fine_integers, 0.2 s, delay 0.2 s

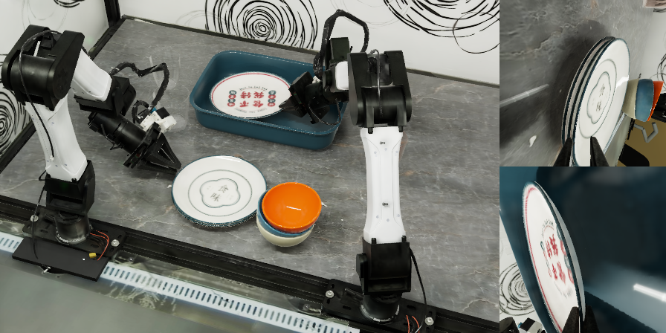R 450 1 60, 18 75 -64, -19 -61 -77, 4. L 194 174 54, 5 -82 -57, 1 -57 82, 16. Camera -765 -302 1089, 68 22 -70, 31 -95 0
45001,80,6005,-22430,3202,-1062,390,19359,17428,5385,21792,400,532,1564

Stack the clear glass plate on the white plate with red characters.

45177,245,5311,-22278,2996,-1250,0,18766,17416,4817,21891,542,237,1554
